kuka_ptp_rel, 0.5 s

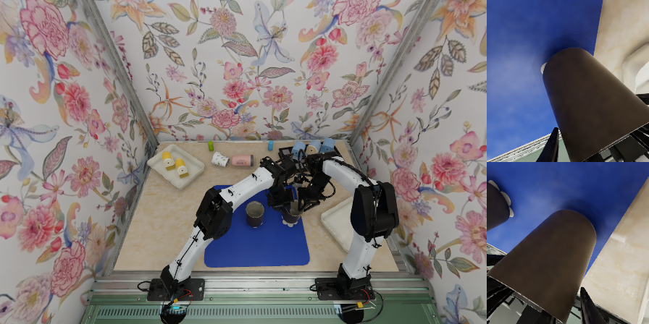R joints 12 109 85 -83 -23 -6, 270 -182 98, -33 33 -89, 19 -90 -40, 20. L joints -49 135 126 -73 26 -49, 262 -115 96, -25 -38 -89, 1 -92 39, 19. Camera -130 53 883, 64 1 -77, 0 -100 -1

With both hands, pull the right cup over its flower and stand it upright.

R: PTP_REL {A1 -0.34, A2 3.10, A3 1.70, A4 -1.90, A5 -0.71, A6 -0.15}
R: GRIP(14.2)
L: PTP_REL {A1 1.10, A2 5.59, A3 8.62, A4 -5.76, A5 2.21, A6 1.99}
L: GRIP(14.7)
